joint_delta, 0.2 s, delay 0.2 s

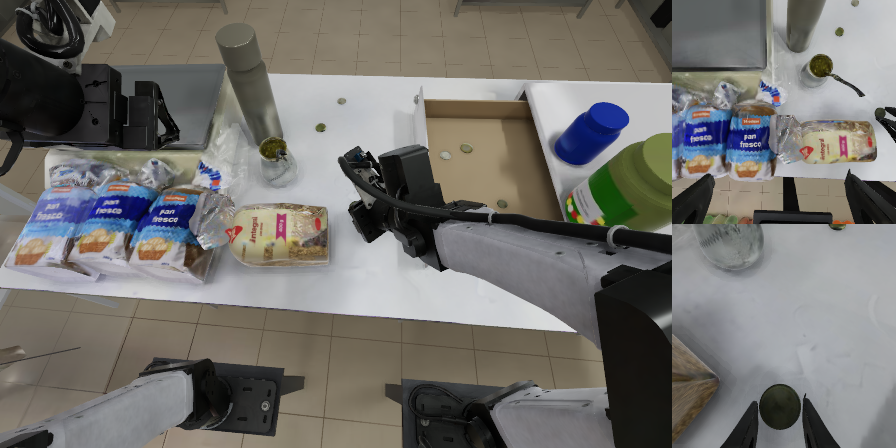R joints 26 94 42 3 -10 -12, 342 -8 55, 51 45 -73, 66 -75 0, 29. L joints 13 78 99 -84 6 11, 277 257 313, 47 0 -88, 2 -100 1, 92. Camera 52 -1 566, 44 6 -90, 8 -100 -3

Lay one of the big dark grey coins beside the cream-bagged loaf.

R510527467540465485496
